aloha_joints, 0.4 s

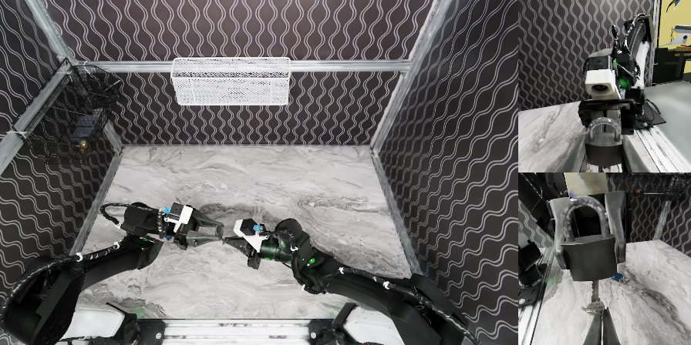R joints 47 68 27 31 -28 -5, 194 14 207, 26 95 -16, 97 -26 0, 2. L joints -23 79 29 68 77 -10, 194 45 265, -18 -98 7, -98 17 -11, 32. Camera -121 -66 892, 63 0 -78, 0 -100 0
[-0.403, 1.382, 0.499, 1.184, 1.350, -0.177, 0.34, 0.821, 1.193, 0.467, 0.536, -0.484, -0.095, 0.02]

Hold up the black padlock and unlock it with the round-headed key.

[-0.416, 1.430, 0.470, 1.214, 1.337, -0.177, 0.00, 0.717, 1.281, 0.579, 0.490, -0.777, -0.128, 0.00]
